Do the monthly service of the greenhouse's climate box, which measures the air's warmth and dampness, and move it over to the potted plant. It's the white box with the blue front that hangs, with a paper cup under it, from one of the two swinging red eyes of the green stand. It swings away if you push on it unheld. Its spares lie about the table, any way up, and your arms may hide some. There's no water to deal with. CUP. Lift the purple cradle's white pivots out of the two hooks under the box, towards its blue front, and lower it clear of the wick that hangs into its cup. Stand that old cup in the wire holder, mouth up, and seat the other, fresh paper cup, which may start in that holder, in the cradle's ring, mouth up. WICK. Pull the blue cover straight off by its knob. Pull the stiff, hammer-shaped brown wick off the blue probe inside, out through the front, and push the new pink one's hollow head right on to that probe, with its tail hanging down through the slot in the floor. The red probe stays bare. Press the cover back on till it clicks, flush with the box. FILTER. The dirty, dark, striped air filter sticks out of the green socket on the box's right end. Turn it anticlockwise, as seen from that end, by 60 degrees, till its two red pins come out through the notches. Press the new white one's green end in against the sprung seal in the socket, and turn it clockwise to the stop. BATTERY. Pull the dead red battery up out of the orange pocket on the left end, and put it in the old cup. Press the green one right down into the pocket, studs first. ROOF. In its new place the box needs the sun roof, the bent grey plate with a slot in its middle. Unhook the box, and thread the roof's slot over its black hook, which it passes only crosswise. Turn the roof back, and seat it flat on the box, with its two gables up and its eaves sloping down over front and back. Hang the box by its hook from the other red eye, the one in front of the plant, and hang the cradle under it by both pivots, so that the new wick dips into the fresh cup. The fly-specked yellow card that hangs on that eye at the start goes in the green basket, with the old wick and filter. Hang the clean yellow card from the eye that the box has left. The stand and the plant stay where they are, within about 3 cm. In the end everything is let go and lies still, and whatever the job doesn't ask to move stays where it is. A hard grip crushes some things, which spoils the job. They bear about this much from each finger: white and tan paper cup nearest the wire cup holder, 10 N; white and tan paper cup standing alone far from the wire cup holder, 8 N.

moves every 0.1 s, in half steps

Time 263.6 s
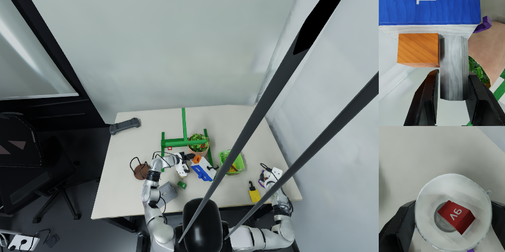C552 R611743346530563572592500461071e589702270 L504717358571551549434573518024e454698304

hold
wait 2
R500500500500500500495
R500500500500500500495
R500500500500500500495
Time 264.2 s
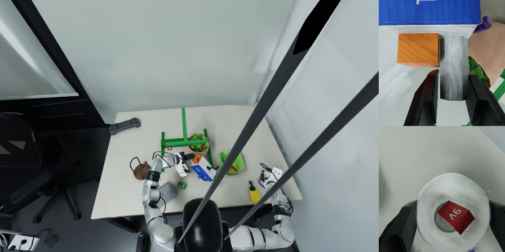C552 R611743346530563572592500461068e589702270 L504717358571551549434573518024e454698304

hold
hold
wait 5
R500486500 L487492477504496496490
R500472500 L473482455506492492490
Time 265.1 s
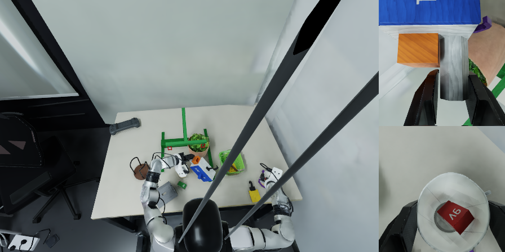C552 R611742345530564571592500462067e589701270 L501718356569552550434573516024e452700302

R499458501 L465466440512490486490
R500450503 L468450440515490484490
R499450501 L457452447513490485490
R499452501 L448456455513490485490
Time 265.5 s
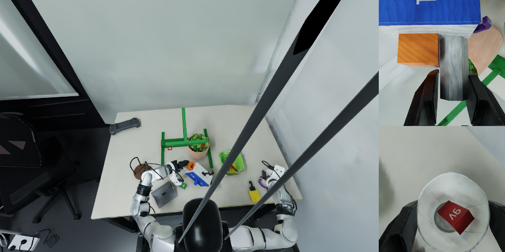C552 R611735345530564571592499462067e590698270 L494713346569544557438576517024e442707291

R498452504 L438458461515490487490
R499452501e500494503 L434460465515490487490
R496454498503496500500e501498499 L430454482514494495490
R493456498506492500500 L428452498514498501490
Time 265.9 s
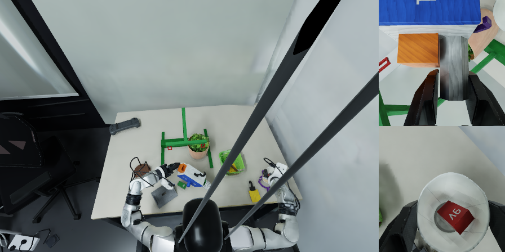C552 R610729345529564572593501462067e590696270 L485708342568536563440578519024e436707283

R496464498504492499500 L440464505508500503490
R489466497507488499500 L462486505
R483464493508482500500 L481502503
R476466492508478500500 L490506501
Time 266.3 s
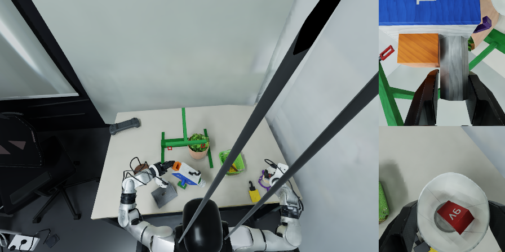C552 R608725343522563575595502470067e590695267 L478704342569535564440576523024e434703283

R475464493511476501500e501506483 L491504502
R465474491510474499500e500514479 L491502502
R460486482508472500500 L491504502
R443500482506470500500 L493504501
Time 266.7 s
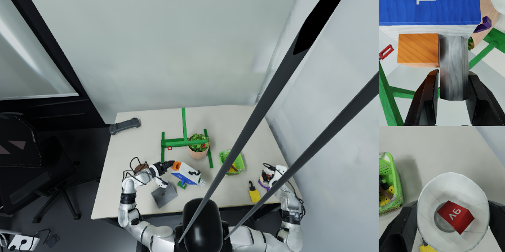C552 R602723341510560579599504485067e590696263 L478704342568535564440576523024e434703283

R429506484506468503500 L496504501
R424508488506470503500 L496502501
R421506490504472502500
R418504493506472500500
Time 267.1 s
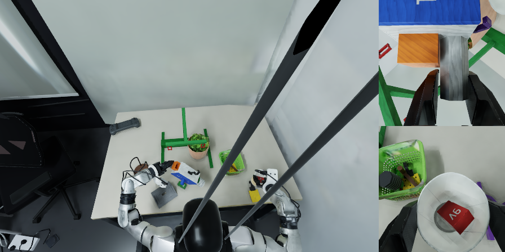C552 R589724339495558581600506502067e590699260 L477704343568535565439576522024e434703283

R413504493507472502500
R438508494503482503500
R437506493503482503500
R430504494503480503500
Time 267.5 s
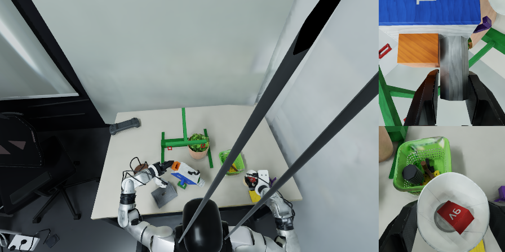C552 R577725339484556581599506515067e589701259 L477704343568535565439576522024e434703283

R418500493504476502500
R417502492503476503500
R414506491500478503500
R439506493500484503500
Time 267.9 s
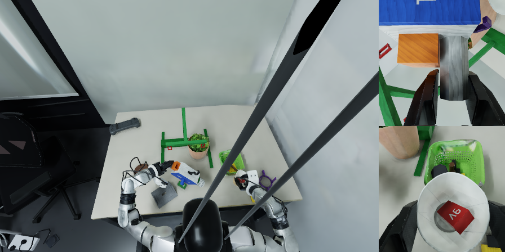C552 R563725338473554579596506529067e589703261 L477704343568535565439576522024e434703283

R448508493497486503500e496516517
R451510496499488501500e496516520
R445514496496488501500
R448520493494488500500
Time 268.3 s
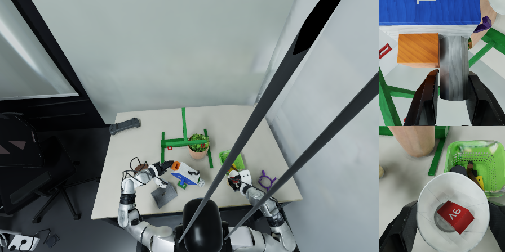C552 R554726338467555577593506536067e588705265 L477704343568535565439576522024e434703283

R455516498494490500500
R456516499496492498500
R459520502494492497500
R457522504494492497500
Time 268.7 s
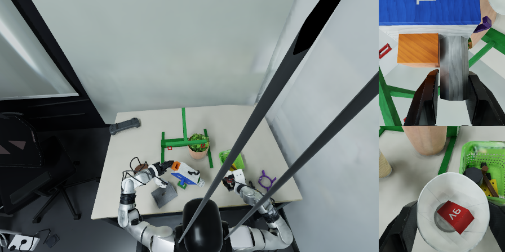C552 R547728339464556575591504541067e588705270 L477704343568535565439576522024e434703283

R460526504493494495500
R462528505493496495500
R464532508492496494500
R466532507490494492500
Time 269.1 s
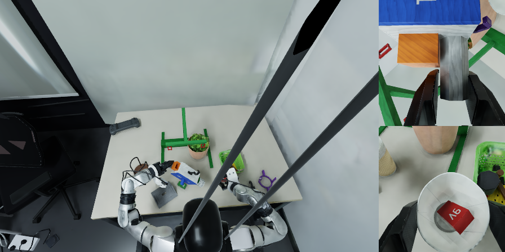C552 R540730341463558572590502544067e585707277 L477704343568535565439576522024e434703283

R470540506490496492500
R476542503492496494500
R483536502496498496500
R491528502
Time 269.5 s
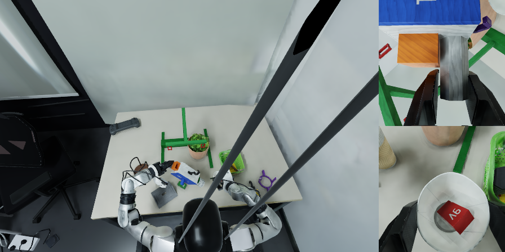C552 R536737342464563569589501546067e583710281 L477704343568535565439576522024e434703283

R494522503
R497520503
R497520500
R494518500
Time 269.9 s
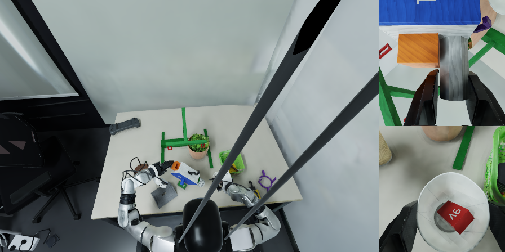C552 R536740342465563570589499545067e582712280 L477704343568535565439576522024e434703283

R494518500
R494514500
R494508500
R494504500
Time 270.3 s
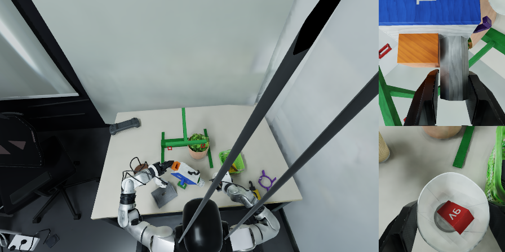C552 R536742342465563570589499545067e582713279 L477704343568535565439576522024e434703283

R494502500499498501516
R494500500499498501516
R494500497499498501509
R496502498
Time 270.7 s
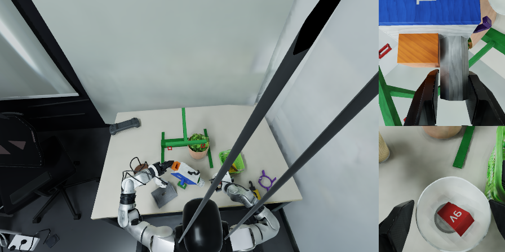C552 R536742342465563570589499545081e582713280 L477704343568535565439576522024e434703283

R496500498
hold
hold
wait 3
R508482485 L478518488496496496490
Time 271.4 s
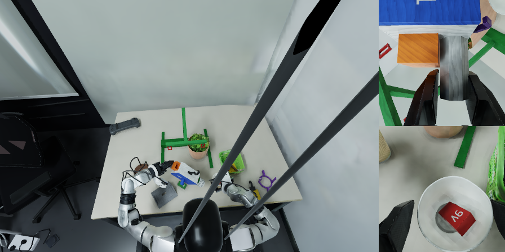C552 R536742342464563569589500546081e582713279 L477704342568535565440577522024e434703282

R514464471 L457534477490492492490
R519450461 L442544469488488492490
R490456482 L444538467489490491490
R462466502503496500500 L441538467488490489490
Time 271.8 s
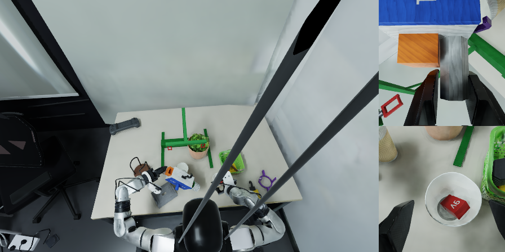C552 R536735338464562570589499546081e584709278 L468712337565537566443581511024e432705274

R444480513500494500500 L439538469488490489490
R440504511493494498500 L436542468486490491490
R434516516493494498500 L438544467486490491490
R431520519494494497500 L437546466485490489490
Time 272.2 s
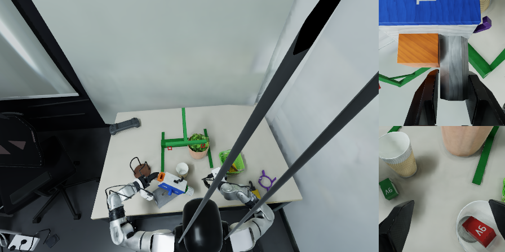C552 R523732341459561568586501552081e577712289 L457718332563538568448585501024e430706268

R434522522496494496500 L438548464485490489490
R435518526497496494500 L438550464482490489490e491484475
R435518529497496494500 L440554463481490491490e490476477
R432516529499496496500 L457540474486494496490
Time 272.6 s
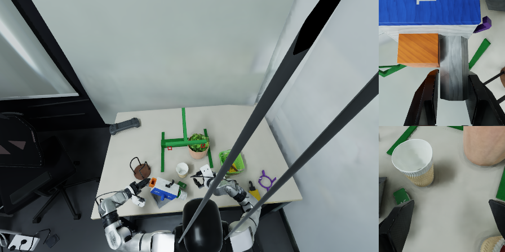C552 R509734345456562565583501556081e566715298 L447724327562539568454588491024e429704265

R435516529499496496500 L482526486492496497490
R439512528500496494500 L496514493
R461508522 L499510493
R466508520500498497500 L500508494e495480491
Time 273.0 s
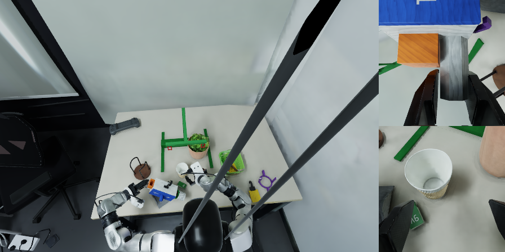C552 R499736349455564563581500558081e557714303 L446726326561540569454588489024e429704265

R468504518 L500506494e493476490
R465502518 L503504497
R472500514503498500500 L507502499
R478500514
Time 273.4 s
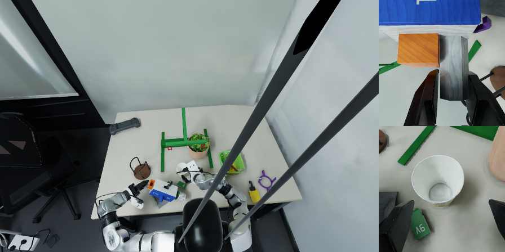C552 R494737351454564562581500559081e552714305 L446727326561541568455588488024e429702264

R481498512
R481498512
R482496510501498499500
R482496510 Le497484497
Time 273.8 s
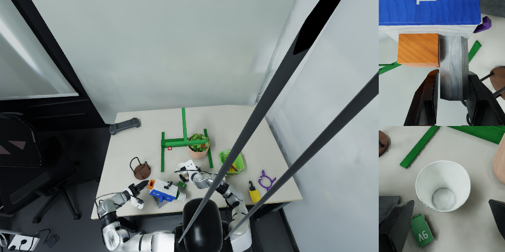C552 R491737352454564561580500560081e550713306 L446727326561540568455588488024e428701263

R484496509 Le496482496
R490496507
R494494505
R496494504
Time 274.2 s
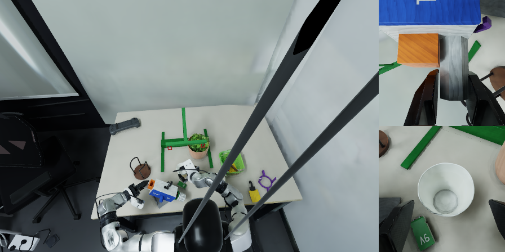C552 R490738352454565561580500560081e549713307 L446727326561541568455588488024e428699263

R497494503
R497492503
R497492503
R497494503
R497496503
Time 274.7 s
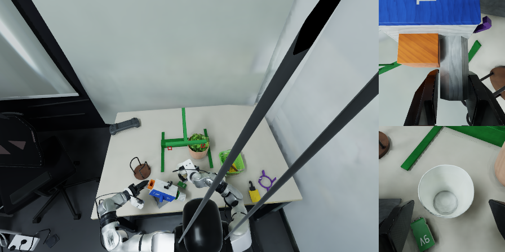C552 R489737353454564562580499560081e548712307 L446727326561540568455588488024e428699263

hold
hold
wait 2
R491508508
R482514513500502500500
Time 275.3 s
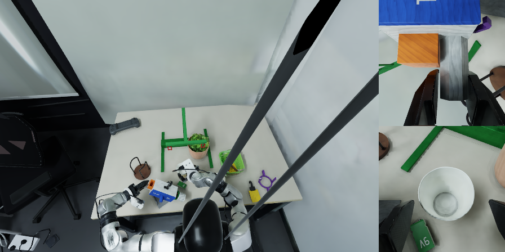C552 R489738354454564562580499560081e548712307 L446727326561541568455588488024e428699263

R482516519
R488512514
R492512512
R497512511
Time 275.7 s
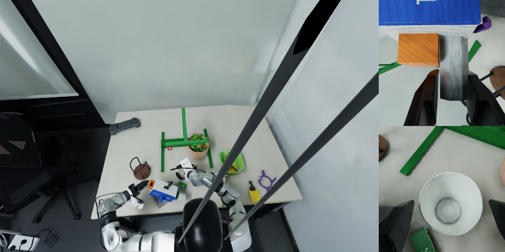C552 R486740356455564562580499559081e545712308 L446727326561541568455588488024e428699263

R495512512
R494512511
R495512512
R495512512
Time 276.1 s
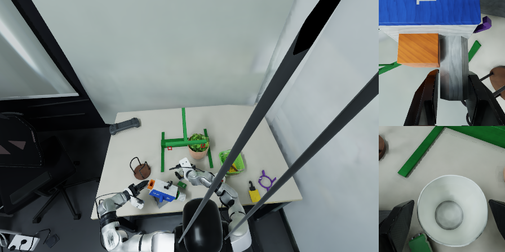C552 R485742357454564562580500560081e543711308 L446727326561541568455588488024e428699263

R497506508
R500504503
hold
hold
R500500500500502500495
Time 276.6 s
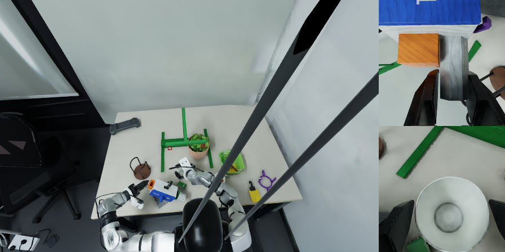C552 R484742358454564562580500559080e542711308 L446727326561541568455588488024e428699263

R500500500500502500495
R500500500500502500495
R500500500500500500495
R500500500499500501495
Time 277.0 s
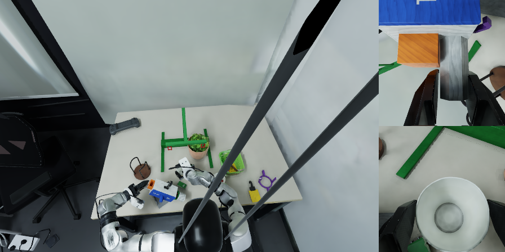C552 R484742358455564562581499559074e542711308 L446727326561541568455588488024e428699263

hold
hold
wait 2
R500502500500500500495
R500502500500500500495
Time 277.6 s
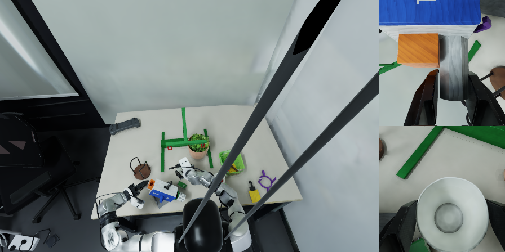C552 R484742358455564562581500559070e542711308 L446727326561541568455588488024e428699263

R501502499500500500495
R501502499500500500495
hold
hold
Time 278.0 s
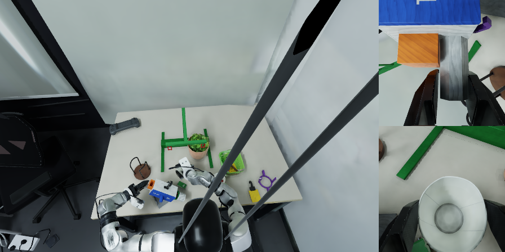C552 R484742358454563563581500559067e542711308 L446727326561541568455588488024e428699263

hold
hold
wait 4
R508466500
R517430504499504501500
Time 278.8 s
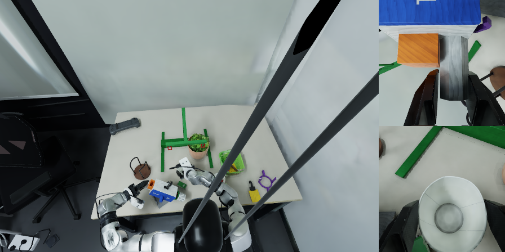C552 R486740358456564563581499559066e543711308 L446727326561541568455588488024e428699263

R541426509498508504500
R555440513497512508500
R573458515497514508500
R546470509497510508500
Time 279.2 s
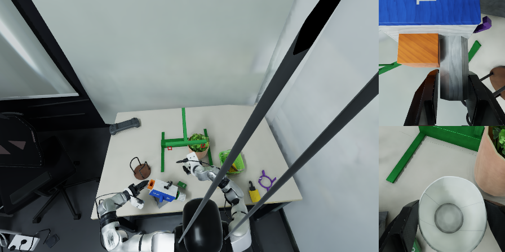C552 R497732361459565564585501552066e550708309 L446727326561541568455588488024e428699263

R546472509497510508500
R556472511497512508500
R574470517497514508500
R552474513498510507500
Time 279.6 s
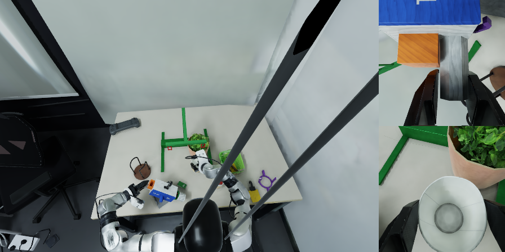C552 R508729363463565566589505546066e556708308 L446727326561541568455588488024e428699263

R549472510498510507500
R558470507500510508500
R577466511500514508500
R553470508501510507500e519500491
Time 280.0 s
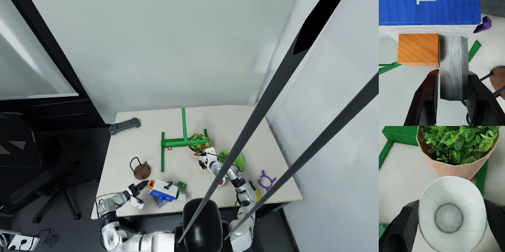C552 R519726364466566567592507539066e563706306 L446727326561541568455588488024e428699263

R548466502501508507500e515502492
R559462503505510506500
R581458503507512505500
R552466501505508506500
